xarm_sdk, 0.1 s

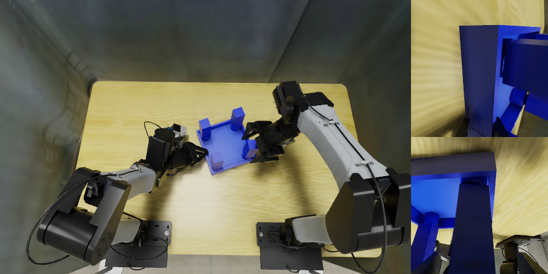R 239 -103 110, -16 51 -85, -96 -28 1, 74. L 250 37 23, 33 -74 -58, 20 -55 81, 23. Camera 39 25 781, 33 1 -94, 1 -100 0
right.set_servo_cartesian([239.0, -103.4, 109.8, 179.1, 32.2, -74.2])
right.set_gripper_position(682)
left.set_servo_cartesian([249.7, 36.5, 23.0, 125.5, -1.9, 22.7])
left.set_gripper_position(212)

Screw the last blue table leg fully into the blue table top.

right.set_servo_cartesian([248.1, -110.4, 121.4, 181.3, 17.1, -70.1])
right.set_gripper_position(679)
left.set_servo_cartesian([244.0, 41.8, 11.3, 128.3, -0.8, 23.7])
left.set_gripper_position(174)
